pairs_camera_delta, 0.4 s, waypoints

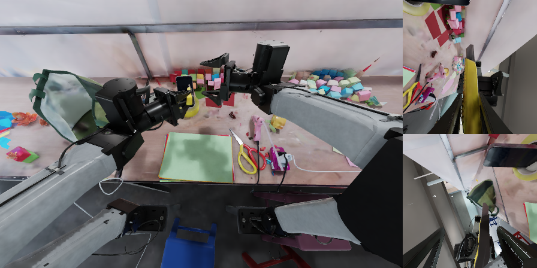R 11 -178 414, -92 -22 31, 7 72 69, 91. L -41 -116 396, 70 -51 49, -11 -76 -64, 29. Camera 556, -1 -47 -88

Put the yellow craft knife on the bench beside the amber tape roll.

R: position x=-7 y=+15 z=+18 rotation rx=-3.7 ry=-0.6 rz=-1.3 grip=+1 | L: position x=-3 y=+2 z=-3 rotation rx=+1.1 ry=-0.4 rz=-0.6 grip=-29
